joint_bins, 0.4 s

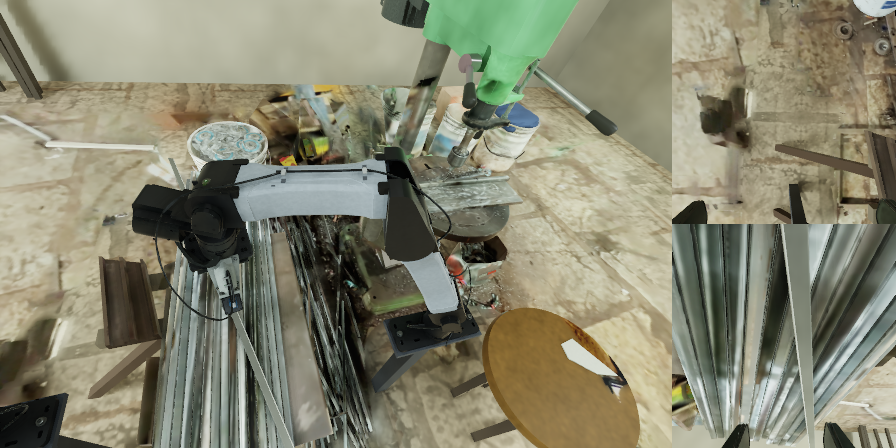R joints 73 124 113 -69 19 -117, 190 24 49, 36 6 -93, -14 99 1, 39. L joints 14 78 98 -84 6 11, 276 449 233, 45 0 -89, 1 -100 1, 92. Camera -181 -31 569, 60 -28 -75, -27 -95 14

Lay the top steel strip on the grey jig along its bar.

128 128 128 128 128 128 111 128 128 128 128 128 128 255
